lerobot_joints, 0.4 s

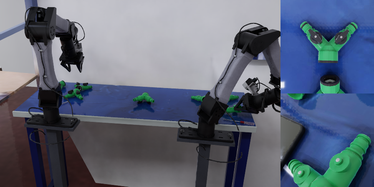R joints -60 117 64 -63 -46 -94, 235 -460 34, 47 64 -60, 50 -76 -42, 33. L joints 4 85 63 -45 2 4, 342 336 134, 39 1 -92, 0 -100 -1, 54. Camera -1010 -241 610, 91 16 -39, 18 -98 0
{"right_j1.pos": -59.7, "right_j2.pos": 117.4, "right_j3.pos": 64.1, "right_j4.pos": -63.5, "right_j5.pos": -46.2, "right_j6.pos": -94.1, "right_grip.pos": 36, "left_j1.pos": 4.5, "left_j2.pos": 85.0, "left_j3.pos": 63.4, "left_j4.pos": -44.8, "left_j5.pos": 2.3, "left_j6.pos": 4.0, "left_grip.pos": 59}

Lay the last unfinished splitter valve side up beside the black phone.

{"right_j1.pos": -59.6, "right_j2.pos": 118.0, "right_j3.pos": 64.5, "right_j4.pos": -65.1, "right_j5.pos": -48.2, "right_j6.pos": -93.9, "right_grip.pos": 0, "left_j1.pos": 4.5, "left_j2.pos": 85.0, "left_j3.pos": 63.4, "left_j4.pos": -44.8, "left_j5.pos": 2.3, "left_j6.pos": 4.0, "left_grip.pos": 59}
